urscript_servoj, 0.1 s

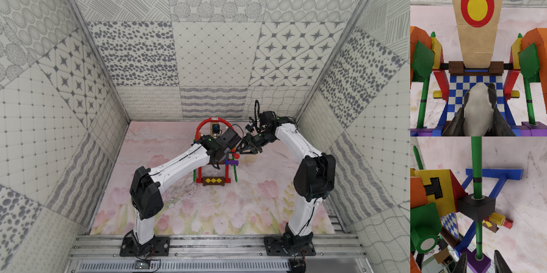R joints 10 111 101 -70 -44 14, 372 -118 180, -1 71 -71, -2 -71 -70, 31. L joints -51 109 105 -59 -29 -44, 349 6 212, 62 -1 -79, 0 -100 1, 34. Camera -118 57 881, 64 -1 -77, 0 -100 0
servoj([0.1811, 1.9325, 1.7566, -1.2275, -0.7708, 0.2435]) # right
rq_move(168) # right
servoj([-0.8979, 1.9107, 1.8412, -1.0337, -0.5069, -0.7751]) # left
rq_move(161) # left

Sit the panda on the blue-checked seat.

rq_move(170) # right
servoj([-0.8752, 1.9489, 1.8694, -1.0177, -0.5065, -0.7472]) # left
rq_move(255) # left
